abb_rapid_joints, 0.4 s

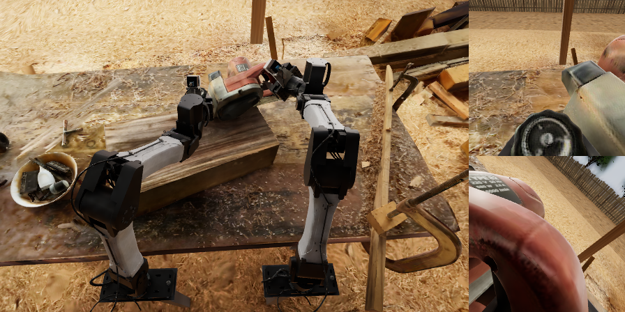R joints -6 123 97 7 -42 -46, 609 -187 226, 78 58 -23, 61 -60 52, 58. L joints -25 108 70 25 -21 -5, 531 55 213, 98 -4 -21, -4 -100 0, 50. Camera -101 -49 826, 54 -1 -84, -3 -100 -1
T_ROB_R: MoveAbsJ [-6.5,122.9,97.3,6.9,-41.8,-45.6], vmax, fine, tool0;
T_ROB_R: g_MoveTo 58.5;
T_ROB_L: MoveAbsJ [-24.6,107.8,69.6,24.6,-21.4,-5.3], vmax, fine, tool0;
T_ROB_L: g_MoveTo 49.9;

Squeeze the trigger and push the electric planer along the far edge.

T_ROB_R: MoveAbsJ [-2.7,122.2,95.6,7.6,-44.3,-45.2], vmax, fine, tool0;
T_ROB_R: g_MoveTo 52.5;
T_ROB_L: MoveAbsJ [-21.5,105.3,66.7,22.6,-25.4,-4.3], vmax, fine, tool0;
T_ROB_L: g_MoveTo 39.1;
